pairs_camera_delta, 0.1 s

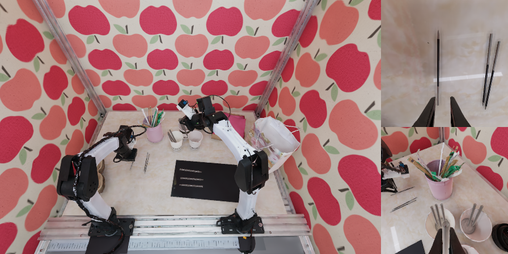R -45 -30 846, -72 5 69, 51 -64 58, 7. L -337 188 926, 1 55 84, 100 6 -6, 18. Camera 890, 1 -63 -78

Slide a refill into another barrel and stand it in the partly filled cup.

R: position x=+1 y=-15 z=+6 rotation rx=+2.7 ry=+0.9 rz=+1.3 grip=-7 | L: position x=-6 y=+0 z=+4 rotation rx=+0.2 ry=-0.7 rz=+1.0 grip=+1
